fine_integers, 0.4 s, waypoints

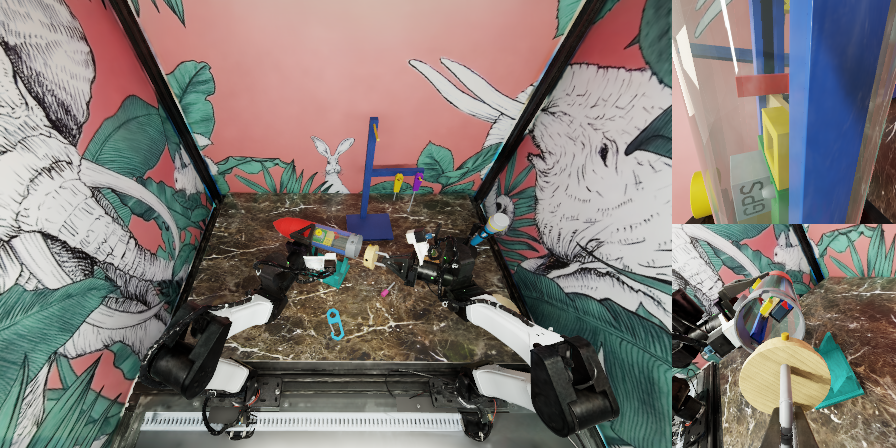R 293 -90 217, 38 91 -14, 77 -40 -50, 6. L 380 123 220, 89 -46 1, -4 -10 -99, 71. Camera -106 52 886, 62 0 -78, 0 -100 0
29333,-9003,21714,-17393,-5812,-10385,645,37962,12288,22004,-10378,15103,-16308,7063

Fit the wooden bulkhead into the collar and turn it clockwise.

30170,-8037,23865,-16847,-6179,-11258,0,38013,12347,21612,-10445,15142,-16273,2984
